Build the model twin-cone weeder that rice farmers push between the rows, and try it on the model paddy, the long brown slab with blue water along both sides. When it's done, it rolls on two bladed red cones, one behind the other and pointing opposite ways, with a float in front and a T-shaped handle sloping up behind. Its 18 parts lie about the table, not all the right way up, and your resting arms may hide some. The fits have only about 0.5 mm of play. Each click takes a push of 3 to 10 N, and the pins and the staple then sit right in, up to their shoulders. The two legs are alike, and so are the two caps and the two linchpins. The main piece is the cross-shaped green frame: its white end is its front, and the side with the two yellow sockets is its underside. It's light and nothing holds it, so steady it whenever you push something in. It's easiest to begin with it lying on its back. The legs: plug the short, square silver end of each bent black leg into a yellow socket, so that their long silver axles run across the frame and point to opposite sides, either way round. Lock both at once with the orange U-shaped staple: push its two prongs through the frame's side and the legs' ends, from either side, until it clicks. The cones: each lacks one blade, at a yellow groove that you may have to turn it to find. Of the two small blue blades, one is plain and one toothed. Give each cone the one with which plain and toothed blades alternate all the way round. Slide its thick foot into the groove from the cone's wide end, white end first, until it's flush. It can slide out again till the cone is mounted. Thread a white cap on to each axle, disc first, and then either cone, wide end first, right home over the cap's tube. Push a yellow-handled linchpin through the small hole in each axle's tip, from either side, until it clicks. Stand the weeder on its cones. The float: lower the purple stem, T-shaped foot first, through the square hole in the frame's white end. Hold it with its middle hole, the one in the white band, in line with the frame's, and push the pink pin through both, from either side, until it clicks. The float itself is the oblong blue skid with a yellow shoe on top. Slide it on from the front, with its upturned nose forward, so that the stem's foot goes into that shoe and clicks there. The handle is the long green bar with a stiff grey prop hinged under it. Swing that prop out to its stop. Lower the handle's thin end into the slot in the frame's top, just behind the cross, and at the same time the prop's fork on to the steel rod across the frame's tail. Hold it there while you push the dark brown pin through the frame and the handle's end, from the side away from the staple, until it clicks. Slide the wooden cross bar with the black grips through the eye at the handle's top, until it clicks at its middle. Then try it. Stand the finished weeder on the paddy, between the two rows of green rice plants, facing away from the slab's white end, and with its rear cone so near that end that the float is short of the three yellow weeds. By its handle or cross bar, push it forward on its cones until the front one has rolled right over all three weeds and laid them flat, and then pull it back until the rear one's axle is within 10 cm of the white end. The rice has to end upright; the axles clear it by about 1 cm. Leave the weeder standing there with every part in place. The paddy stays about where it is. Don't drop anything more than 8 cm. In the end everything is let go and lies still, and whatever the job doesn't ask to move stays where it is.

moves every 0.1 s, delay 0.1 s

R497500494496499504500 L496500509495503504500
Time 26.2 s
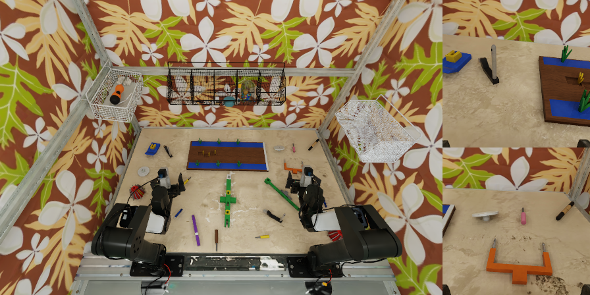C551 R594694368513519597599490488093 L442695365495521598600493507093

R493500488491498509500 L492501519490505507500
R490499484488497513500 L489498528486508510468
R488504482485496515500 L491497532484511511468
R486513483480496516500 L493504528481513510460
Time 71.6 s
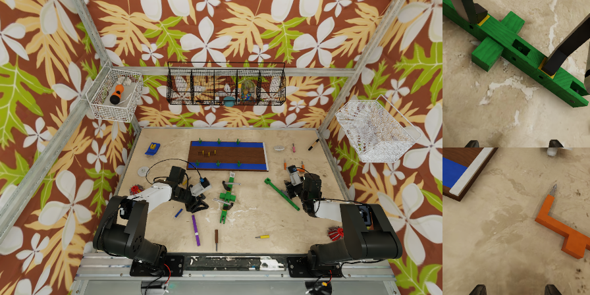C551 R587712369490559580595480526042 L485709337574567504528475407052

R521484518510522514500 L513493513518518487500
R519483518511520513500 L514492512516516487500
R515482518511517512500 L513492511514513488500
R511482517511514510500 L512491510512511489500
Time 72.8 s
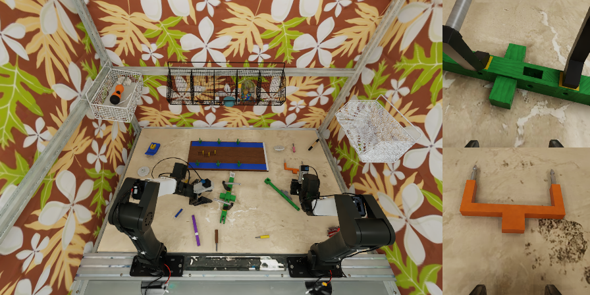C551 R598715370514559580599494487042 L491711345584554503504500400052

R498475520512500504500 L506492498500503495500
R498475520512499504500 L506493498500503495500
R497475520512499504500 L505493497499503495500
R497475520512499504500 L505493498499503495500
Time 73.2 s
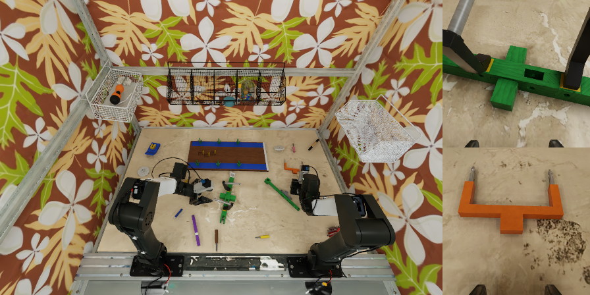C551 R598715370514559580599494486042 L491710345584554503503501400052

R497476520512499504500 L505493497499503495500
R497476519512499504500 L506493497499502495500
R497476519512499504500 L505493497498502495500
R497476519511499504500 L505494496498502496500
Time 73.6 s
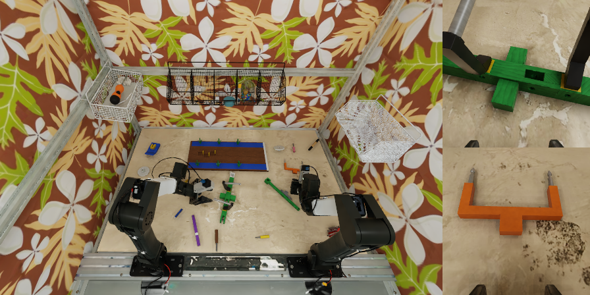C551 R598715370514558580599494486042 L491710346584554504503502400052

R497476519511499504500 L505494496498502496500
R497477519511499504500 L505494496498502496500
R497477519511499504500 L505494496498502496500
R497477519511499504500 L505494496498502496500
R497477518511499504500 L505494496498502496500
R497477518511499504500 L504494496498502496500
R496478517510499503500 L504494496498502496500
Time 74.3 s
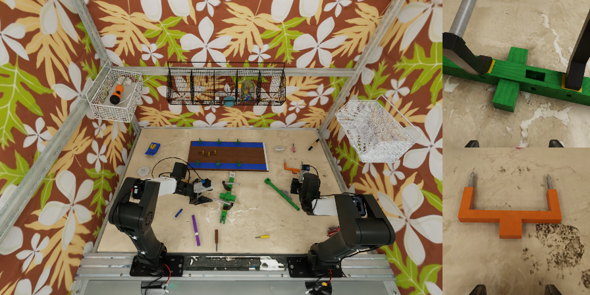C551 R599714371515557581599495486042 L491710346584554504503502400052

R496481514509498503500 L504494496498502496500
R496482514509498503500 L504495497498502496500
R496483513508498503500 L504495497498502496500
R496483513508498503500 L504495497498502497500
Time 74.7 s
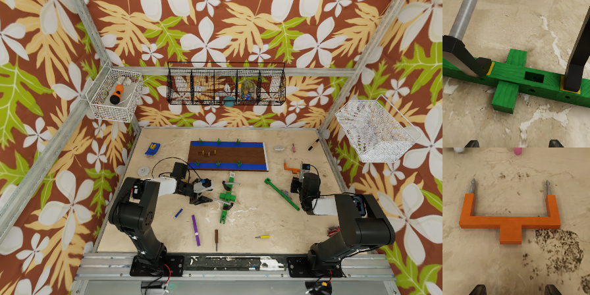C551 R599713372515556582599495486042 L491710346585553503503502400052

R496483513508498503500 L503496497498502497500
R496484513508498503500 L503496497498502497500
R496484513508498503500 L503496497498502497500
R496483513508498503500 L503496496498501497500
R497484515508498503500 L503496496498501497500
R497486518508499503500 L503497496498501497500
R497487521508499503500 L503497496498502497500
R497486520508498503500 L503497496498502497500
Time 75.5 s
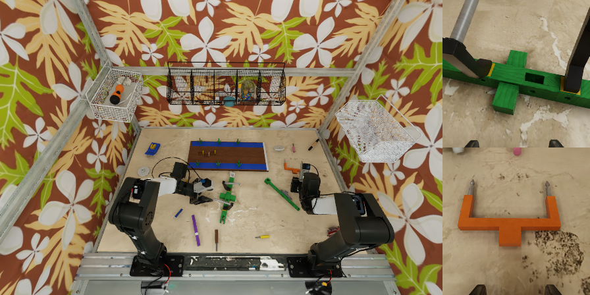C551 R599714373515557581599495485042 L491710346585553503502502400052

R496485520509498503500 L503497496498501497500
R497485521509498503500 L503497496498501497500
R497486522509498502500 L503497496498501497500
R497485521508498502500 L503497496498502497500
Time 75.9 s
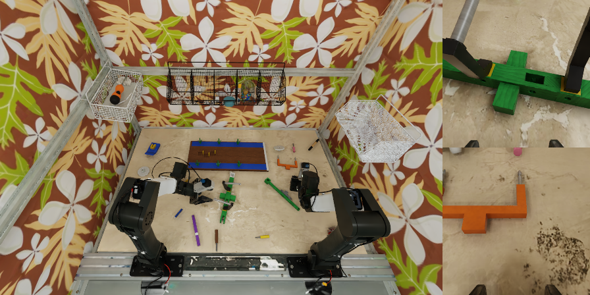C551 R599715375515556581599495485042 L491710346585553503502502400052

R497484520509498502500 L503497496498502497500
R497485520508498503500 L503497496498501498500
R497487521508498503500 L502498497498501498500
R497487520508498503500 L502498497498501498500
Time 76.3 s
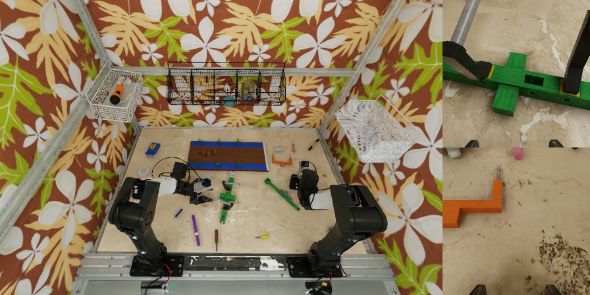C551 R599715378515556581599496485042 L491709346585552503502502400052

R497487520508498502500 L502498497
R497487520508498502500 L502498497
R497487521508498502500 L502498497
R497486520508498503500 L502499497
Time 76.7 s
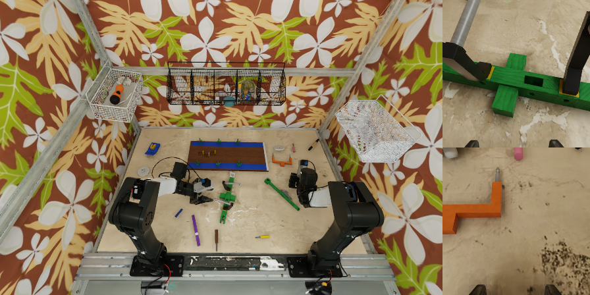C551 R599717380515556581599496485042 L492709346586551503502502400052

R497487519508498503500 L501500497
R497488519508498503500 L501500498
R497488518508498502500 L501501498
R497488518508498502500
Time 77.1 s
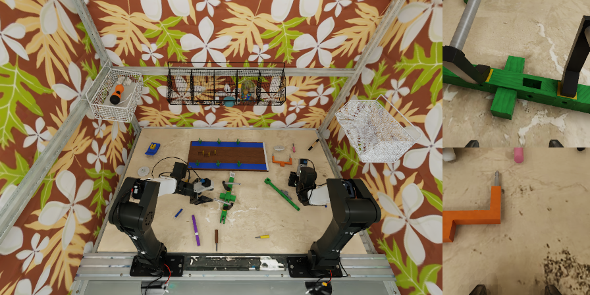C551 R600718382515556581599495484042 L492709345586550502502502400052

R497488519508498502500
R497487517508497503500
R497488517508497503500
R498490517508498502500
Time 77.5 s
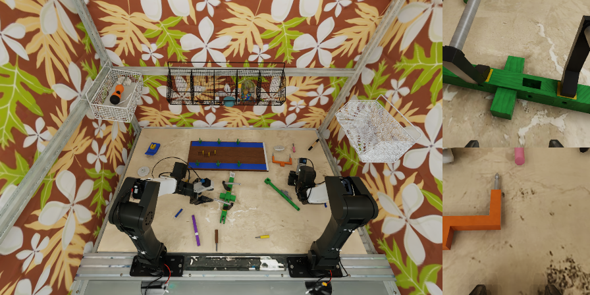C551 R600718384516555582599496484042 L492709345586550502501501400052

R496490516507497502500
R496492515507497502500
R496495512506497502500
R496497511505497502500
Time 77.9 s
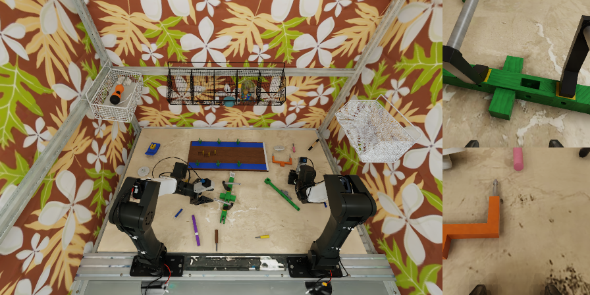C551 R600718386516553583599496484042 L492709345586550502501501400052

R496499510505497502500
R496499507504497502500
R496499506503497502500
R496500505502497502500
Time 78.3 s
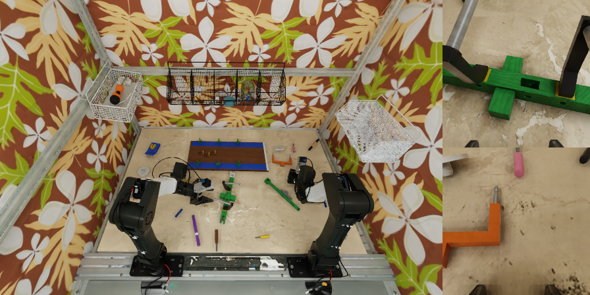C551 R600718387516551584599497484042 L492709345586550501501501400052

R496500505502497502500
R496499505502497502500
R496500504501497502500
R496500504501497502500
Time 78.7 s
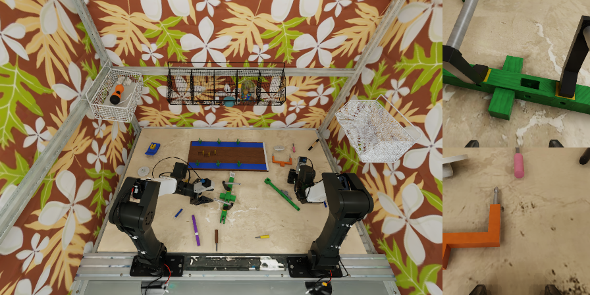C551 R600718387516551585599497484042 L492709345586550501501501400052

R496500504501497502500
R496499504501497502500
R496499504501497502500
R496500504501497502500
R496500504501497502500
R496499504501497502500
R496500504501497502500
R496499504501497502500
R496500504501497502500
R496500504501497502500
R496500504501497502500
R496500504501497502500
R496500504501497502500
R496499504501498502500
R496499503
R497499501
